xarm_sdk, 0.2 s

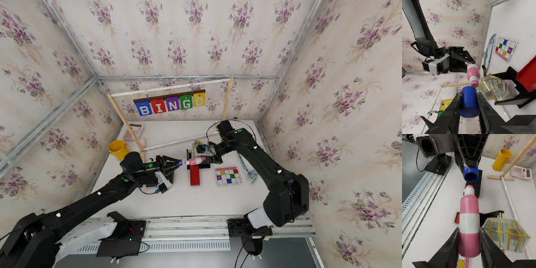R 258 -75 220, -9 74 -66, 97 22 13, 32. L 229 40 239, 25 -96 -9, -3 8 -100, 28. Camera -56 -60 791, 64 -2 -77, -2 -100 1
right.set_servo_cartesian([258.3, -74.5, 220.5, 169.1, -47.5, 111.2])
right.set_gripper_position(295)
left.set_servo_cartesian([229.4, 40.1, 239.0, -95.1, -0.3, -165.5])
left.set_gripper_position(255)

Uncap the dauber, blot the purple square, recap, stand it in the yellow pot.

right.set_servo_cartesian([261.8, -74.4, 230.0, 166.6, -48.1, 113.1])
right.set_gripper_position(197)
left.set_servo_cartesian([230.1, 40.7, 237.1, -95.5, -0.3, -165.0])
left.set_gripper_position(154)
